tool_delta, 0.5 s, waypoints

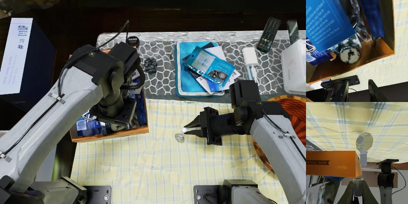R 105 616 139, -74 67 3, 1 5 -100, 15. L -96 562 154, 3 99 -14, 97 -6 -23, 32. Camera 719, 0 94 35, 100 0 0

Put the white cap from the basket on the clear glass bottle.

R500506508496494505494 L500500500500500500499
